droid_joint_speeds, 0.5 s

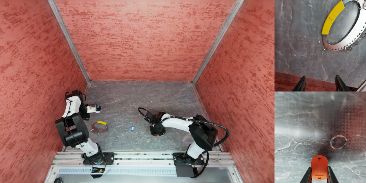R joints 51 97 55 -52 -2 41, 165 -102 26, -4 -5 -100, 17 -98 4, 21. L joints 25 94 73 -69 0 98, 262 427 112, -1 0 -100, -96 -29 1, 45. Camera -122 55 895, 63 -1 -78, 0 -100 1

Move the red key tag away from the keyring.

[0.00, -0.04, -0.14, 0.11, 0.01, 0.20, 0.83, 0.00, 0.00, 0.00, 0.00, 0.00, 0.00, 0.52]
